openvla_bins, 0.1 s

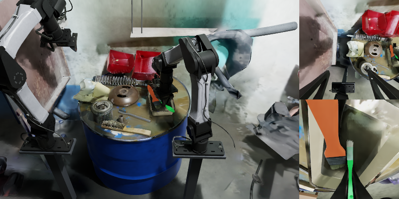R 75 20 1153, 0 77 64, 90 -28 34, 9. L -360 -216 992, 1 38 92, 100 1 -2, 92. Camera 790, 0 -77 -64

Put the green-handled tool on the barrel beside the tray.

130 126 125 132 128 129 1 128 128 128 128 128 128 255
